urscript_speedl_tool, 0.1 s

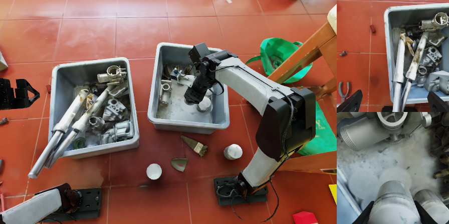R 127 627 334, -16 98 7, 45 2 89, 56. L -375 409 203, -3 90 43, 99 -2 11, 95. Camera 719, 4 92 38, 100 -5 0

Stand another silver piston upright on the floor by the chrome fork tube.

speedl(in_tool([0.000, 0.000, 0.000, 0.00, 0.00, 0.00]), a=5) # right
rq_move(213) # right
speedl(in_tool([0.000, 0.000, 0.000, 0.00, 0.00, 0.00]), a=5) # left
rq_move(0) # left
